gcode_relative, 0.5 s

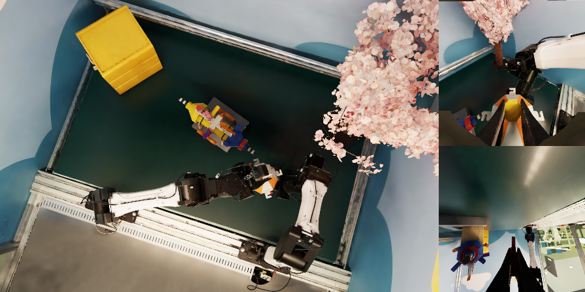R 259 -209 111, -17 74 -65, -99 -15 8, 10. L 269 -184 304, 49 -76 -42, -81 -57 9, 26. Camera 173 -67 1404, 12 4 -99, 30 -95 0

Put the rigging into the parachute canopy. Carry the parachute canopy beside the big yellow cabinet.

T1 G91 G1 X-0.1 Y0.4 Z-0.5 A0.3 B0.4 C-0.2 S0.0
T2 G91 G1 X-0.6 Y-0.5 Z0.3 A0.0 B0.0 C0.0 S0.0
